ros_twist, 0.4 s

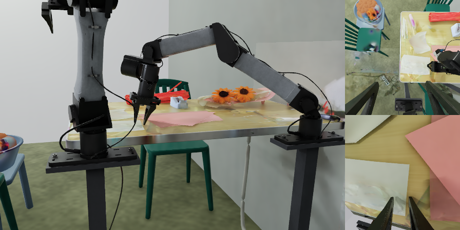R 296 144 17, 0 22 -98, -6 -97 -22, 31. L 276 359 314, 51 1 -86, 2 -100 0, 92. Camera -709 325 262, 94 -28 -22, -28 -96 1

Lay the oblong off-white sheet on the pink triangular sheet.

right_twist: {linear: {x: -0.002, y: -0.003, z: 0.000}, angular: {x: 0.02, y: -0.02, z: -0.01}}
right_gripper: {position: 0.000}
left_twist: {linear: {x: 0.000, y: 0.000, z: 0.000}, angular: {x: 0.00, y: 0.00, z: 0.00}}
left_gripper: {position: 0.092}
